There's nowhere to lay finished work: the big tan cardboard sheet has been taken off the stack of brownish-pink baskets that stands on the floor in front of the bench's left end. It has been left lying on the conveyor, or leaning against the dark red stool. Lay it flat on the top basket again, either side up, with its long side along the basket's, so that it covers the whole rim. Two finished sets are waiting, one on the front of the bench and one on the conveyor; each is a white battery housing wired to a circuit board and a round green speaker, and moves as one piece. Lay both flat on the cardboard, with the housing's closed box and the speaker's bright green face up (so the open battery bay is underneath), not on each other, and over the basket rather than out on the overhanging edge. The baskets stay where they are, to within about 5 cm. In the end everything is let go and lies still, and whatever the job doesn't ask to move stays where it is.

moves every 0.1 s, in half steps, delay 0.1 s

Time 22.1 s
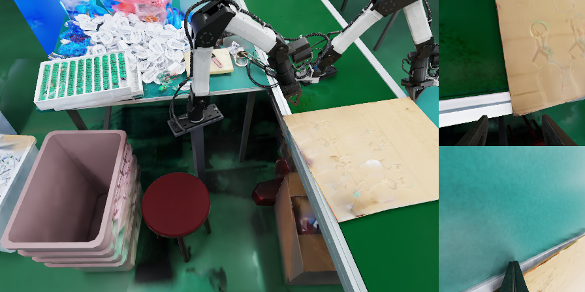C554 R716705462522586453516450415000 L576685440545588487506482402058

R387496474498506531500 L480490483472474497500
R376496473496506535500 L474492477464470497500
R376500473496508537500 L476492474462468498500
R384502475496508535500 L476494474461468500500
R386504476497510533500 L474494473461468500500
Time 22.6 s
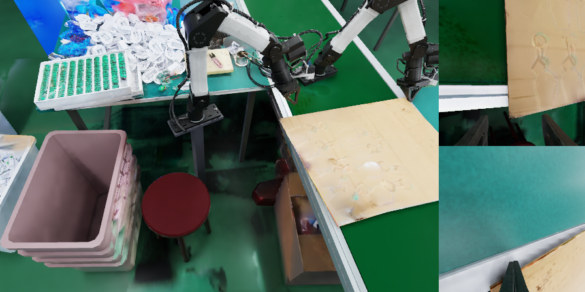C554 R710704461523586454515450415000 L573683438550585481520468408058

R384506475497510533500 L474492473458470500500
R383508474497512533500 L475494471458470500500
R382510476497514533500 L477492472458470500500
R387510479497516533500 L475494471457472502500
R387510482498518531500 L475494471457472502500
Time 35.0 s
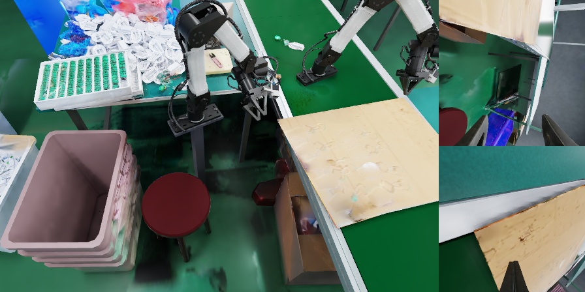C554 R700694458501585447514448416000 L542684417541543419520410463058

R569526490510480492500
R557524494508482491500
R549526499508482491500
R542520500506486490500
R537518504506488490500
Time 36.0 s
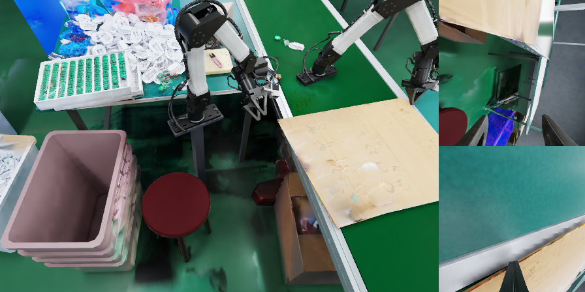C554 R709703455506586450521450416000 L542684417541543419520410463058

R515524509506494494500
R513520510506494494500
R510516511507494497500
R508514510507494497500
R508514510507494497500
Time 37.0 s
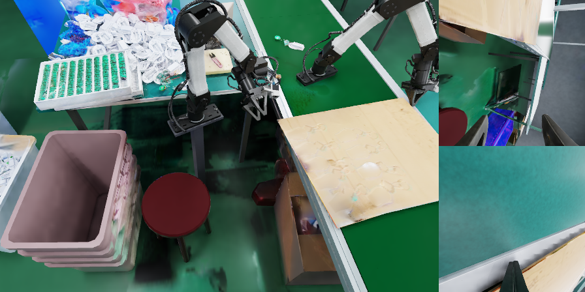C554 R711705455509586450521450416000 L542684417541543419520410463058

R500508504
R500508504
R499508506
R499508506
R497508505
R497508505
R497508505
R497508505
R495508504499500513500
R493506503496500526500
R492506502494500538500
R483506501492500549500
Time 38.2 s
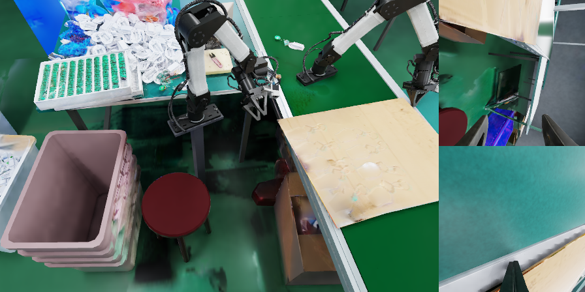C554 R713705454507587450523450416000 L542684417541543419520410463058

R472506504490500555500
R460504504490502559500
R449504504493502547500
R438504502496504535500
R430504505496504526500
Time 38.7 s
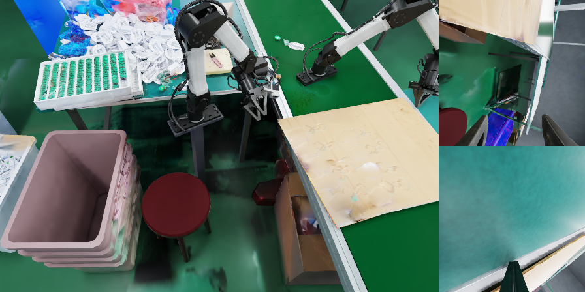C554 R716705454491584446534451420000 L542684417541543419520410463058

R423504508499504525500
R415504505501504526500
R408504506502504527500
R406506505504504528500
R403508503506504529500
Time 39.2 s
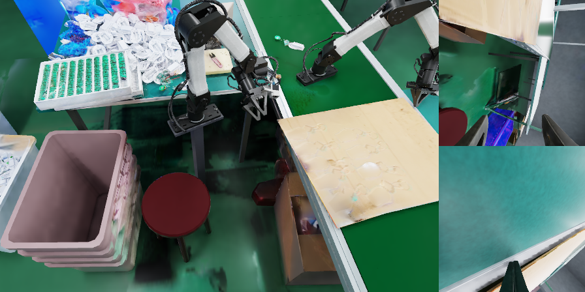C554 R712704454492582443534448422000 L542684417541543419520410463058

R413506501505504526500
R415506502506504525500
R406508502507506527500
R398510502509506528500
R397512501508506530500
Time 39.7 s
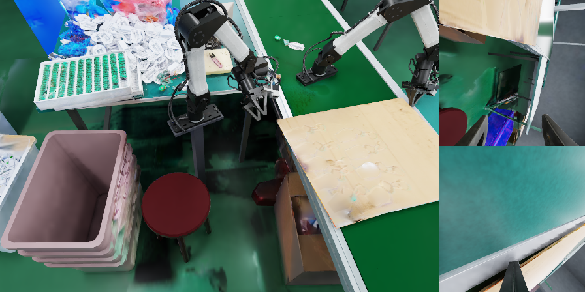C554 R708704454494581442533447422000 L542684417541543419520410463058

R392514501508506533500
R390514501507506535500
R385516501509506536500
R381516501510506538500
R382516502510504538500
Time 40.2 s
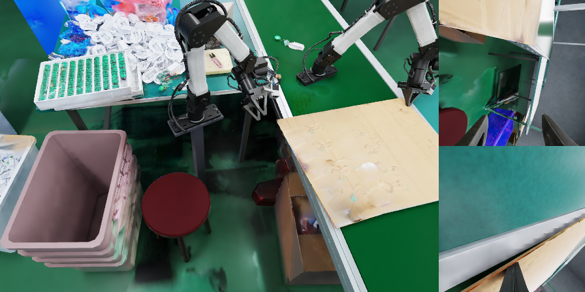C554 R704704453496581442531446422000 L542684417541543419520410463058

R390516504509504536500
R394516506508504533500
R396516506508504533500
R398516507509504531500
R401516506509504531500
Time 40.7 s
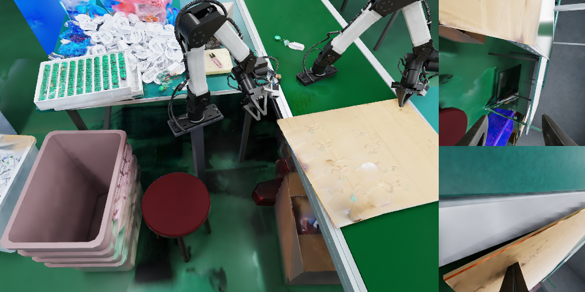C554 R696704452493581441532446422000 L542684417541543419520410463058

R401516506509502531500
R401514506510502529500
R402514509510502529500
R403514510510504529500
R408514510510504527500
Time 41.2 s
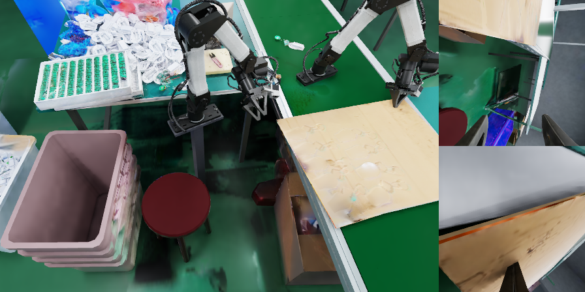C554 R689703451492580441533446422000 L542684417541543419520410463058

R408514510510504527500
R409514511510502527500
R414514511511502528500
R417512511510502527500
R416514512511504528500
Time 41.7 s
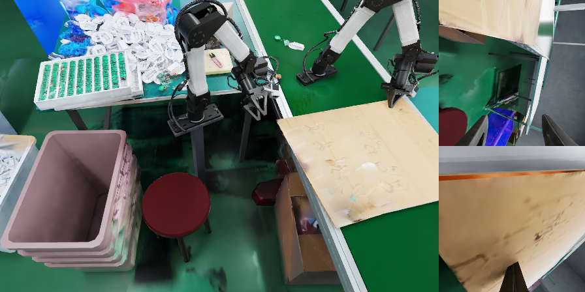C554 R684703450492580441533446422000 L542684417541543419520410463058

R415514514511504528500
R419514514511504528500
R424514515510502529500
R428514515509502528500
R430514516509502528500
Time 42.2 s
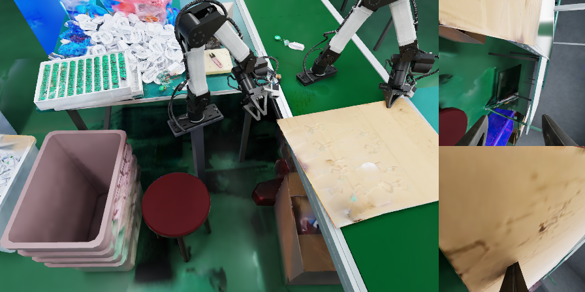C554 R682703450493581441533447422000 L542684417541543419520410463058

R430514516509504528500
R430512516510504529500
R430512516510504529500
R430512516510504529500
R430514516510504529500
R430512516510504529500
R430512516510504529500
R430512516510504529500
R430514516510504529500
R430514516510504529500
R500500500500500500500
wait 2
R495502501
R502474513502498501500
R509448524503496499500
R514428532503494499500
R527410544506486494500
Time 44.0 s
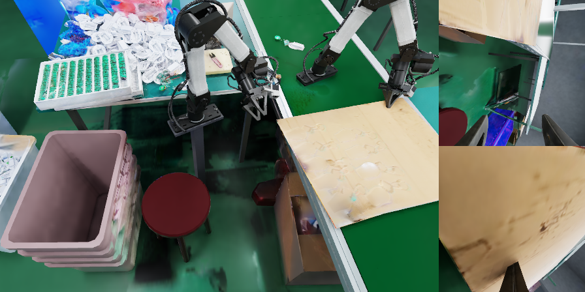C554 R682703451493581442534448422000 L542684417541543419520410463058

R542398551504480489500
R537408543503482488500
R538418549505476487500
R539426556507472488500
R538430553505472487500
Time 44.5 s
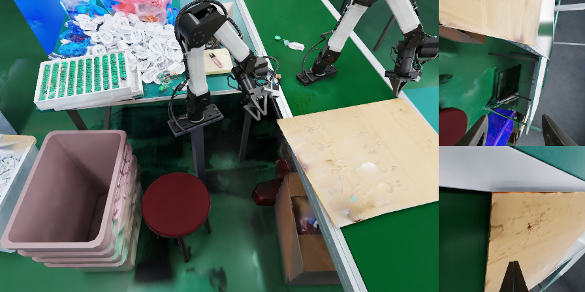C554 R689694460504585447541450424000 L542684417541543419520410463058

R545422557505468484500
R545418562506466483500
R540422554506470483500
R546422560505470480500
R547424565506472478500
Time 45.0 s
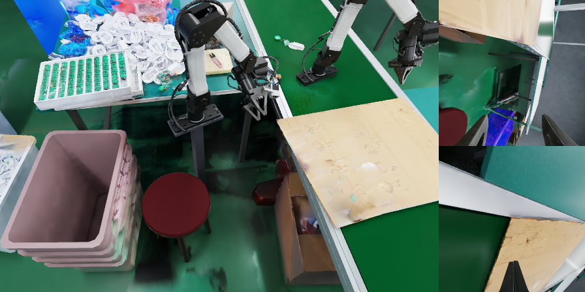C554 R696687472520587455553452430000 L542684417541543419520410463058

R545430562506476478500
R553432564510480476500 L509502512502502501500
R560436564512486472500 L520506526505502503500
R568436569512488468500 L526508534507502504500
R574444575516492465500 L520516533508502510500
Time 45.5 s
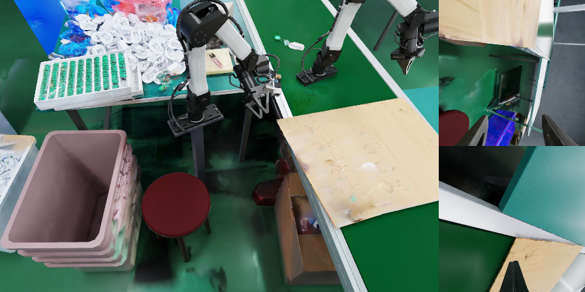C554 R703684484532588465560453435000 L545683420542543420519410461058

R579450575519498465500 L513518529506504513500
R582454577522502464500 L513520529506504513500
R568458557517504468500 L507518520504504512500
R565458562518506469500 L505520519504502512500
R567456568521506468500 L505520519504502512500
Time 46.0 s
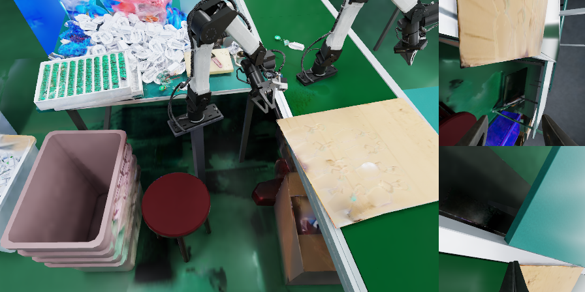C554 R713682497544587476558452434000 L551684426542548423520412456058

R575456582524504468500 L512522526506502513500
R563456566520504470500 L507520520504504512500
R562452568522504471500 L507522516504504512500
R563450575525504470500 L505526515503504514500
R568450589527502470500 L509530517503502514500
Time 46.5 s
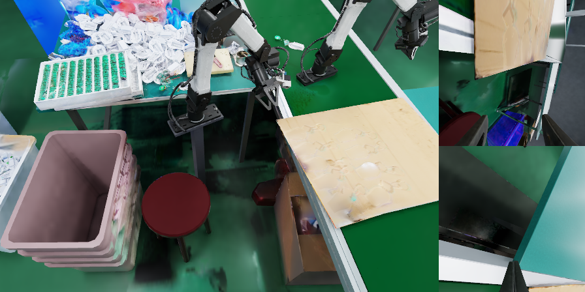C554 R720683509551585485555454430000 L554685431540553425521415452058

R558452574524504472500 L504526512502502513500
R555450575525504473500 L504528509502502513500
R555450580528504473500 L505528510504502512500
R557448595531502472500 L510532511504502512500
R549448581526502476500 L508530507503502511500
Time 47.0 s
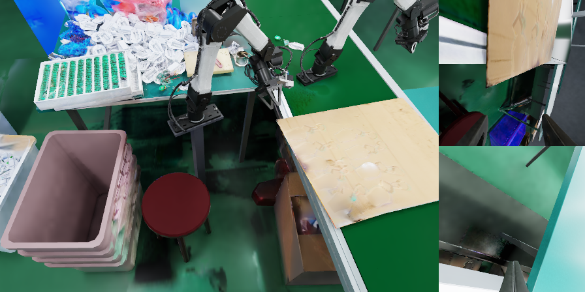C554 R726683523557582496553459426000 L557688434539556427523417449058

R547446582527502474500 L509532505503502511500
R546444586529502475500 L510536503504500512500
R547444600533500476500 L514540504504500512500
R542446586529500478500 L513536501504500509500
R539444586529500478500 L515536498504502509500
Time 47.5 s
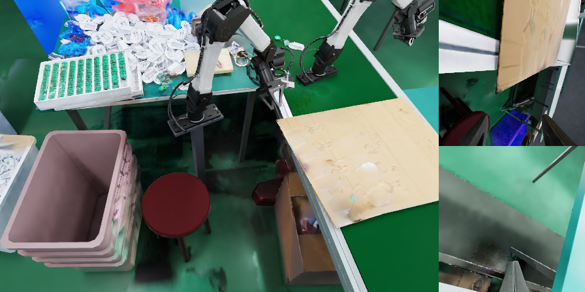C554 R730683538562578508554465423000 L559691436537559428526419447058

R537442590531502479500 L516538496505502508500
R537442606534500478500 L517542494505502508500
R533442589531500479500 L515540495505500508500
R530442590532500482500 L509532496503500507500
R529440592535500481500 L504524498502500508500
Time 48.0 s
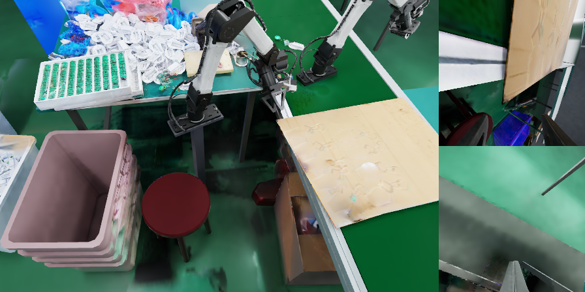C554 R732683552564574520555473421000 L562695435536561430526421445058

R528440605536498482500 L502522497500500507500
R523440591531498484500 L500522496500500507500
R519438593533498485500 L500522496500502507500
R517436596535498484500 L500518496499502506500
R516436605537498485500 L499510497
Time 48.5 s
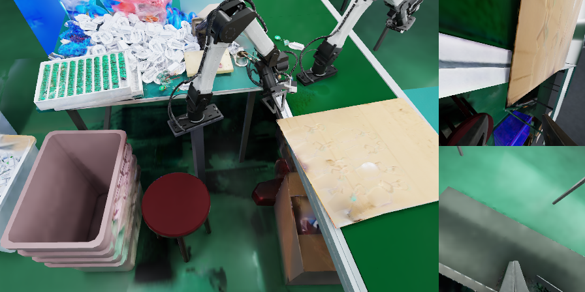C554 R732683566564570531557482420000 L562697435535562430528422444058

R515438593534498486500
R513438583533498487500
R515436572531500488500
R514436569529500487500
R514438567526500488500
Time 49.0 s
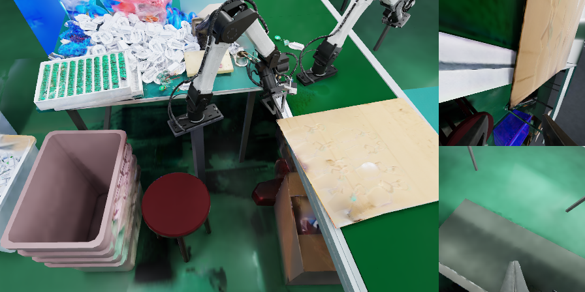C554 R730683578563565541560492420000 L562698435534563430529422444058

R512438561523500488500
R515438553523500488500
R516438547522500487500
R515440544521500489500
R514442546519500488500
